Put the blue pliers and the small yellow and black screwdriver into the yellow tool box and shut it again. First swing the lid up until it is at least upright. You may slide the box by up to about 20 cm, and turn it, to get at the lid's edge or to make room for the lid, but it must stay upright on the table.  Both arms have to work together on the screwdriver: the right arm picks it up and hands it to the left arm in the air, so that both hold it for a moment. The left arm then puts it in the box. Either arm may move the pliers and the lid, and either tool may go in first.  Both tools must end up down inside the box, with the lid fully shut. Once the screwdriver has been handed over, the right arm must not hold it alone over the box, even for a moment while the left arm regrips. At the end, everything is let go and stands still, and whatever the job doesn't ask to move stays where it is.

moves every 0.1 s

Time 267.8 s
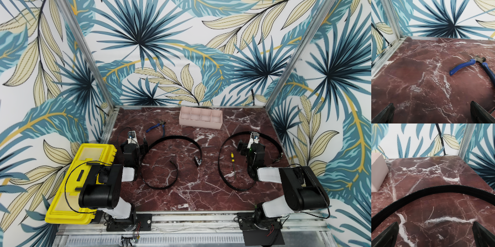C552 R597702377525537590597492477093 L431702376485536592599502515093

L500488504498499497500
L500476509496498495500
L500459509495497493500
L500449507495497491500
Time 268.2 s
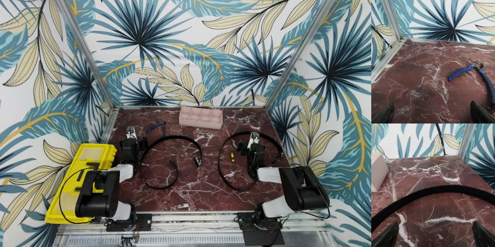C552 R597702377525537590597492477093 L431693379485537592599498517093

L499454494491496490500
L498462484487496490500
L489466472485494490500
L481466464485493490500
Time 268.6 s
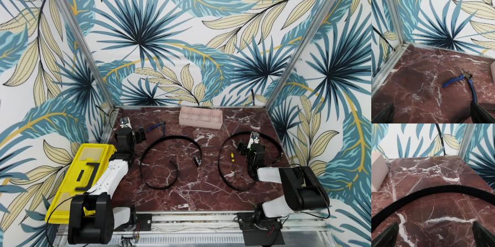C552 R597702377525537590597492477093 L430676376485544589597491521093

L473474460487491490500
L471481460488491490500
L473488461489492491500
L482492471491495493500
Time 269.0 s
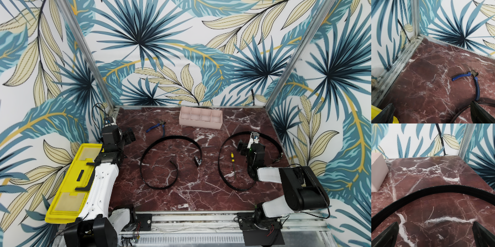C552 R597702377525537590597492477093 L420669366479553582593486533093

L483488472494495493500
L481486470496494493500
L474481466498492493500
L483482474500494494500
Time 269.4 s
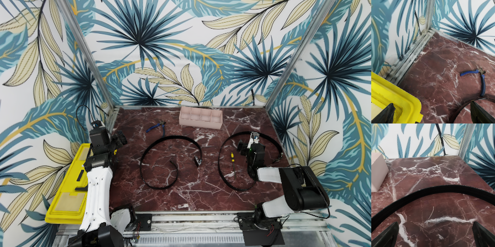C552 R597702377525537590597492477093 L412667357475559577589483542093

L485483473500495494500
L484486471500494493500
L477483465500491493500
L478481462501491493500
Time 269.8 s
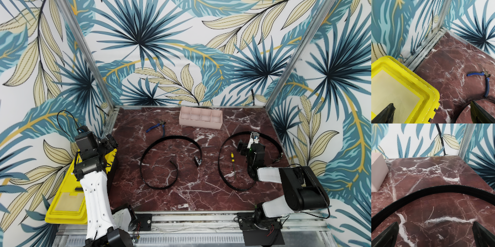C552 R597702377525537590597492477093 L404664347471562573583477552093

L481482462502491493500
L483485461502492493500
L486487461502492494500
L488487461503492494500
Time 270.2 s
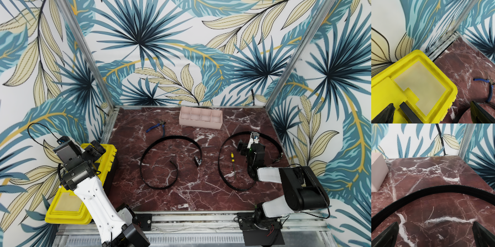C552 R597702377525537590597492477093 L395662334465564568571471564093

L490486462504492495500
L493486461505492495500
L495486461505492496500
L497486462505492496500
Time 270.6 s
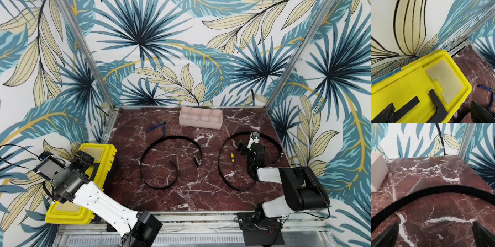C552 R597702377525537590597492477093 L389660320458564564557464574093

L500486463505493497500
L502486463506493498500
L504487463506493499500
L506487465506493501500
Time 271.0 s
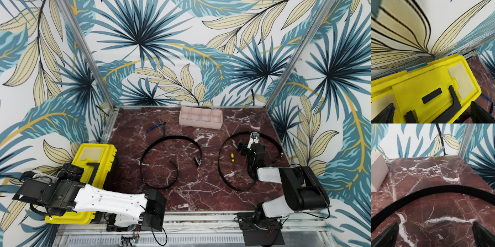C552 R597702377525537590597492477093 L385659305450564559542458581093

L507487467505494503500
L507488467504494504500
L505488468503495506500
L504489469502496507500
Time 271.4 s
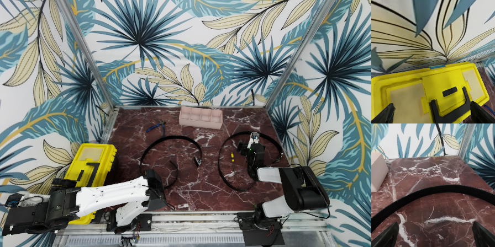C552 R597702377525537590597492477093 L385657290440561551529456585093

L503491470501498509500
L501493469501498509500
L501499470503498508500
L502504472505498507500
